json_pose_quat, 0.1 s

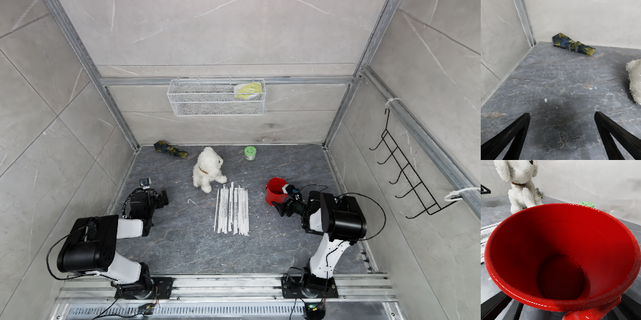R 361 -241 46, 69 65 -32, 69 -72 2, 89. L 375 352 70, 88 17 -45, 19 -98 0, 94. Camera -122 -55 891, 65 0 -76, 0 -100 -1
{"right": {"position": [0.361, -0.241, 0.046], "rotation": [0.208, -0.753, -0.309, -0.543], "gripper": 0.089}, "left": {"position": [0.375, 0.352, 0.070], "rotation": [0.049, -0.849, -0.080, -0.520], "gripper": 0.094}}

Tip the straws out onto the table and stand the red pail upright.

{"right": {"position": [0.356, -0.240, 0.028], "rotation": [0.218, -0.766, -0.301, -0.524], "gripper": 0.049}}
